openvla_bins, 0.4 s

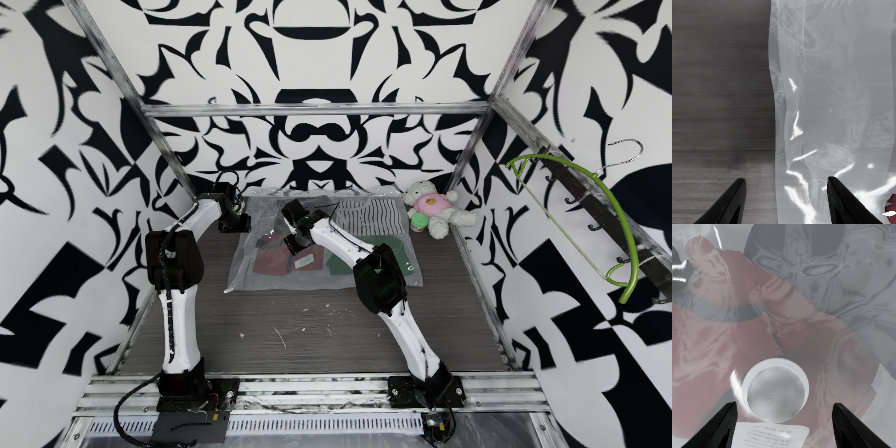R -130 71 886, -26 29 92, 80 -46 37, 66. L -381 23 971, -1 37 93, 100 0 2, 57. Camera 801, 0 -63 -78

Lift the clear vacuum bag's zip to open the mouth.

115 126 92 154 135 156 191 128 128 128 128 126 128 0
